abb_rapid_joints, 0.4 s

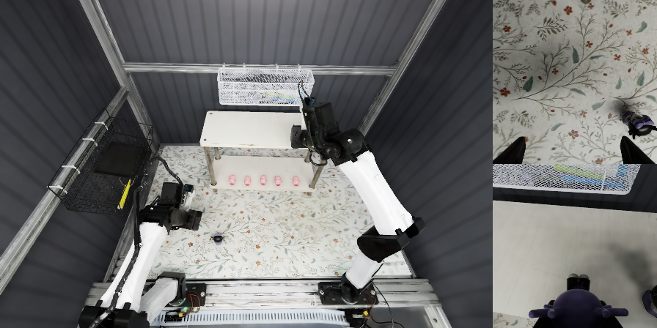R joints 32 101 129 -63 22 15, 417 -120 402, 83 9 -55, 10 -99 -1, 36. L joints -6 58 50 -57 3 7, 231 277 143, 41 -9 -91, -22 -98 0, 82. Camera -118 70 885, 64 -1 -77, -1 -100 1
T_ROB_R: MoveAbsJ [32.1,101.5,128.6,-62.9,21.5,15.3], vmax, fine, tool0;
T_ROB_R: g_MoveTo 35.8;
T_ROB_L: MoveAbsJ [-5.6,58.2,50.3,-57.4,3.1,7.2], vmax, fine, tool0;
T_ROB_L: g_MoveTo 81.9;

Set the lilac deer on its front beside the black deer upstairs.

T_ROB_R: MoveAbsJ [32.0,103.1,121.6,-56.7,26.9,19.5], vmax, fine, tool0;
T_ROB_R: g_MoveTo 29.4;
T_ROB_L: g_MoveTo 82.0;
